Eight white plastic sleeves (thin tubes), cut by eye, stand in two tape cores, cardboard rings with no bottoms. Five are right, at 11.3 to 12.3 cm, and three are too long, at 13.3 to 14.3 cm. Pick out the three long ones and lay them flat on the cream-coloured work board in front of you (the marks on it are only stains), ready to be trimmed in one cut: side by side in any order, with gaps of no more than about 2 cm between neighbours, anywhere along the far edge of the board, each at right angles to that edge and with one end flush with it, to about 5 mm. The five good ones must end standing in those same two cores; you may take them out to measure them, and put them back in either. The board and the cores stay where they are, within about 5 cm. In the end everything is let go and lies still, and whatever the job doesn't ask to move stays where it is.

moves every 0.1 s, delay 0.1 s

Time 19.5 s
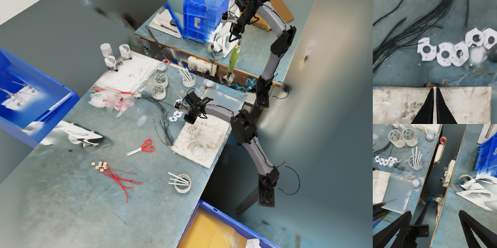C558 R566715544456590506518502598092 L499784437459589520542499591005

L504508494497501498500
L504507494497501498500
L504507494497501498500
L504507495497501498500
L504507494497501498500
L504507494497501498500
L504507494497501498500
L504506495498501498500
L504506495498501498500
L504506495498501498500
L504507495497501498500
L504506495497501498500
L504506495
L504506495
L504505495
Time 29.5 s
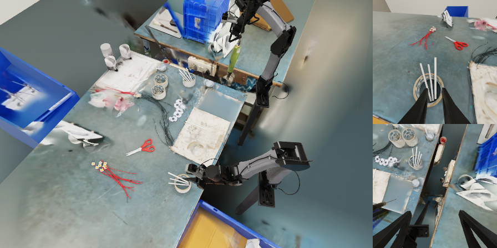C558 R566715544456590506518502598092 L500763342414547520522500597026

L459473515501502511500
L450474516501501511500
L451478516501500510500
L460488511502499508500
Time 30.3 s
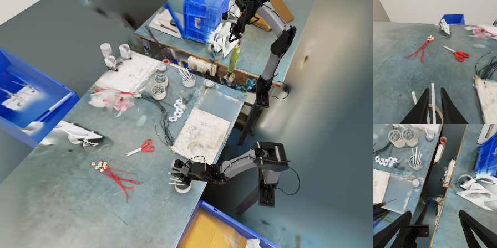C558 R566715544456590506518502598092 L482764348412541523526501597023

L484495503501497504500
L485494503501497504500
L486497503501497503500
L488496502501497503500
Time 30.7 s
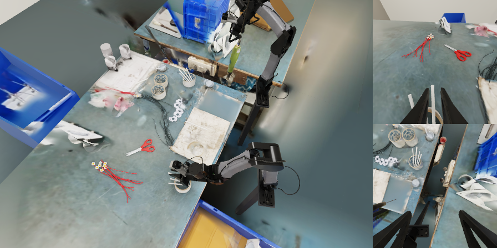C558 R566715544456590506518502598092 L480767348412541523526501597023

L490495501501497502500
L491494500501497502500
L492496499500497501500
L493499497500497500500
L493499497500497500500
L493498498500497500500
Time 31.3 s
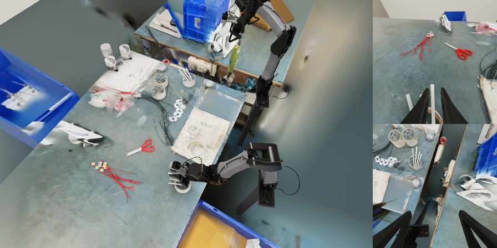C558 R566715544456590506518502598092 L480768348412542523525500597023

L493497499
L493497499
L493497498500497500500
L493497498500497500500
L493497498500497500500
L493497499500497500500
L493497499500497500500
L495498498
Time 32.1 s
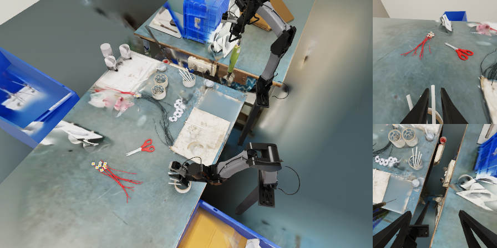C558 R566715544456590506518502598092 L480768348412542522525501597023

L497501499
L497501499
L497501499
L497501499
L497501499
L497501499
L498501500
hold
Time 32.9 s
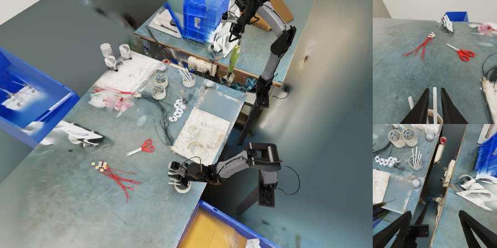C558 R566715544456590506518502598092 L479768347412542521523501597023

hold
hold
L499500502
L499500502
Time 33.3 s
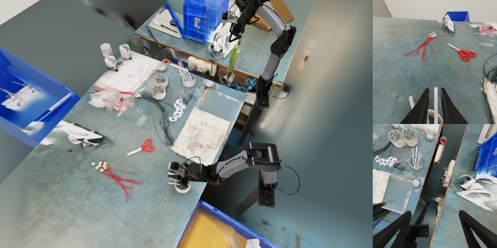C558 R566715544456590506518502598092 L479768347412542520522500598023

hold
hold
hold
L500499501500500500495
L500500501500500500495
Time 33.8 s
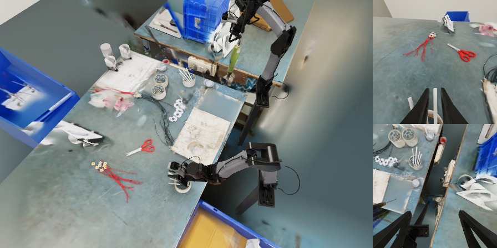C558 R566715544456590506518502598092 L479768347412543520522500597022

L500500500500500500494
L500499500500500500494
L500499500500500500494
L500499500500500500495
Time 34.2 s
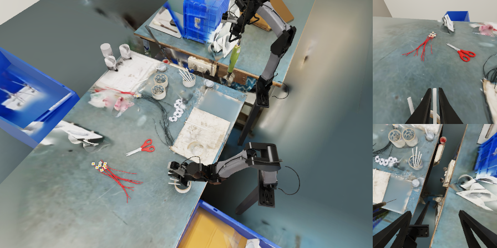C558 R566715544456590506518502598092 L479768347412543520522500597014

L500499500500500500495
L500499500500500500495
L500499500500500500495
L500499500500500500495
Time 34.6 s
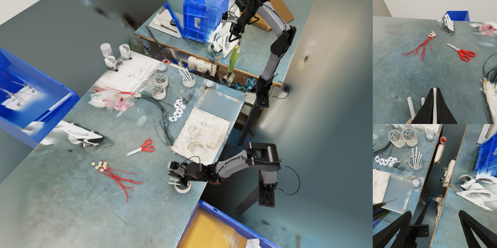C558 R566715544456590506518502598092 L479768347412543520522500597005

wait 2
L500499500500500501507
L495487501
L490475502
L484453507500501500500
L483437511500501498500
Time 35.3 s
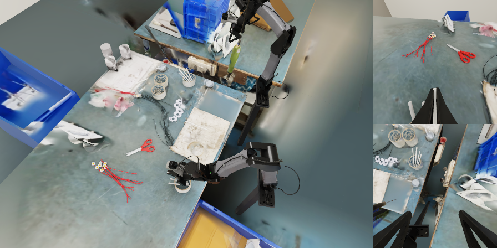C558 R566715544456590506518502598092 L476766348412544520522500597005

L494441522499502496500
L506452530499502494500
L517472535498502490500
L516490522498500490500
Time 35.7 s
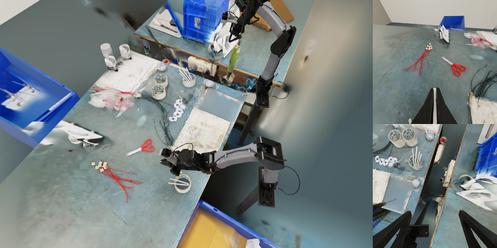C558 R566715544456590506518502598092 L471748356413544523526500597005

L517496521498500490500
L519496523498500491500
L519492532498500492500
L516488528499501495500
